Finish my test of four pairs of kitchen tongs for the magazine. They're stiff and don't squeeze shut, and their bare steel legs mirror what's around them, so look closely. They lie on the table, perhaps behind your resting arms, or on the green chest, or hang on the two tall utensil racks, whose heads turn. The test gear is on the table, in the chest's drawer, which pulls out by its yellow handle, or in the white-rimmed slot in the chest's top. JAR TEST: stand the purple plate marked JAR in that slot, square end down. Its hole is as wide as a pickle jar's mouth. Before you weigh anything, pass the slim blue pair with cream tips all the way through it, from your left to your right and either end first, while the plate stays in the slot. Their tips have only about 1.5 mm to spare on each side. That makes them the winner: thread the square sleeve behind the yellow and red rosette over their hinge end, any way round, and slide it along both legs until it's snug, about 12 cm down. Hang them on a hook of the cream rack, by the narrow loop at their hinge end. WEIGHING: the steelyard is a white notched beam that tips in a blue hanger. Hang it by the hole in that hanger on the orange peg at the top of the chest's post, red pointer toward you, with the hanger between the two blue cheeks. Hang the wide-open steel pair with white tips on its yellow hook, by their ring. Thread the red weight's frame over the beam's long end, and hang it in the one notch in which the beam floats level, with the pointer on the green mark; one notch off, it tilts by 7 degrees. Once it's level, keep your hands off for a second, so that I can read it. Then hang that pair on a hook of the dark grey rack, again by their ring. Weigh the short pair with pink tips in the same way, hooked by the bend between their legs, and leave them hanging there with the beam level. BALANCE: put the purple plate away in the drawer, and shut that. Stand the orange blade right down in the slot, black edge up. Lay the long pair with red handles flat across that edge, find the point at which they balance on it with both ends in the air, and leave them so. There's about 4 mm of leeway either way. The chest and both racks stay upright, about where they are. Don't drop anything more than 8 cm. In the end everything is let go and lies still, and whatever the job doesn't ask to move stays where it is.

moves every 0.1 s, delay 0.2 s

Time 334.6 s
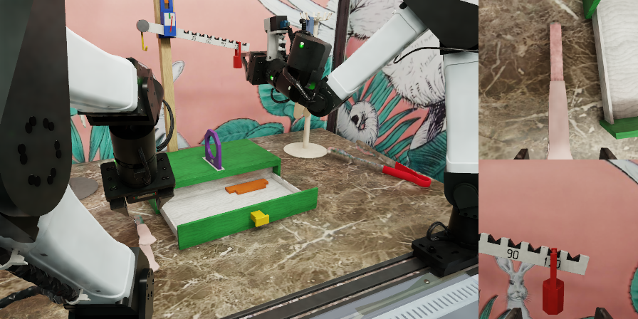C523 R508522470451475584586502551048 L459578381487589543593495538048

L500505496496500502500
L499504497497500502500
L499502498
hold
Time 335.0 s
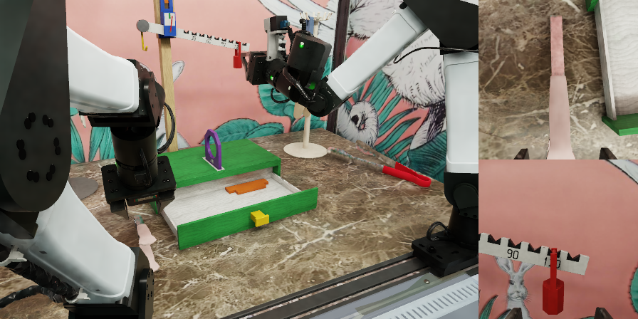C523 R508522470451475584586502551048 L460580380487590541593497537048

hold
hold
hold
hold
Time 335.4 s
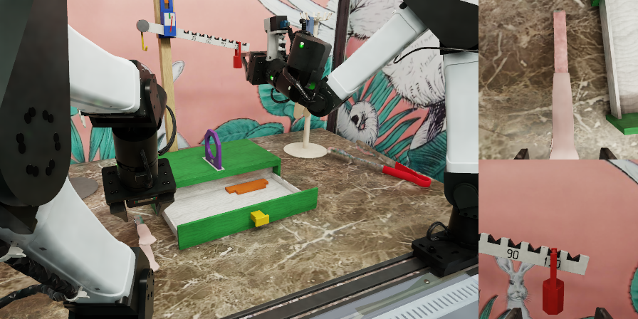C523 R508522470451475584586502551048 L459580379485591539593499538048

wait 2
L499503503
L499508504
L498512506
L498515508
L497515510
L497513512503500499500
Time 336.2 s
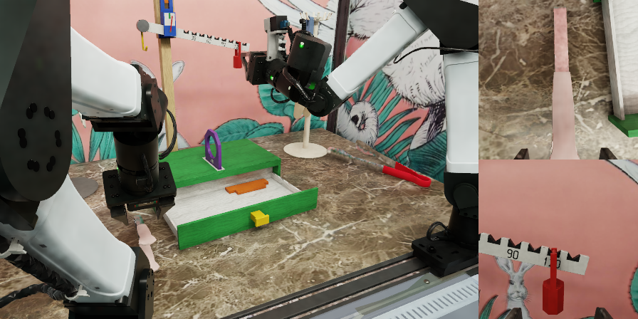C523 R508522470451475584586502551048 L459583379485591538593499538048

L497511512503500499500
L498510512503500499500
L499509511503500499500
L499509510503500499500
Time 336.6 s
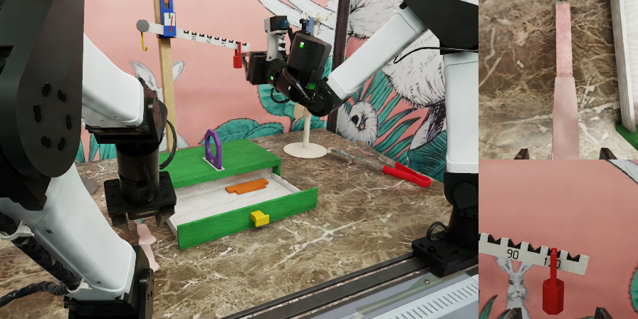C523 R508522470451475584586502551048 L458587380485591538592500539048

L498508509
L498508509
L498508509
L498508508
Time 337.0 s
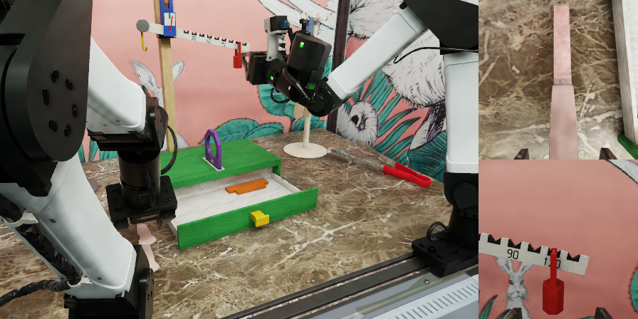C523 R508522470451475584586502551048 L458590382484591538592499539048

L498507508
L499506507
L500505507
L500506506
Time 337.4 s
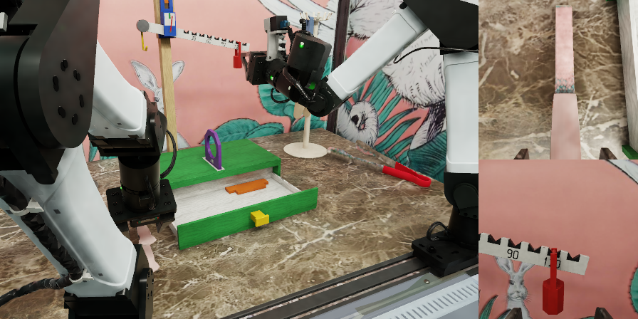C523 R508522470451475584586502551048 L458592383484591539592499540048

L500506506
L499507505
L499505505
L500503504
